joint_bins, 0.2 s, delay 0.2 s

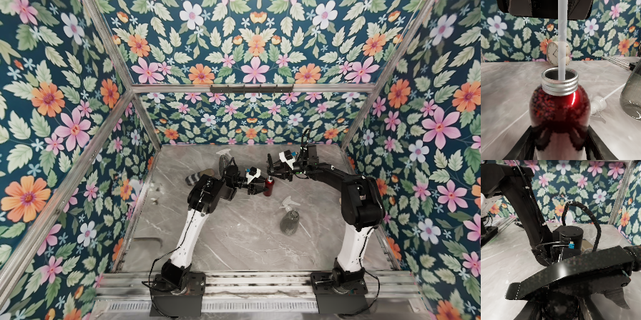R joints 11 115 77 -1 -78 -40, 407 -66 195, -3 99 -13, 100 3 2, 30. L joints -25 147 83 67 73 -3, 407 -61 75, -14 -99 -1, -99 14 2, 47. Camera -113 69 903, 64 0 -77, -1 -100 0

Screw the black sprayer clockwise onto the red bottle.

128 128 128 129 128 128 57 128 128 128 128 128 128 106
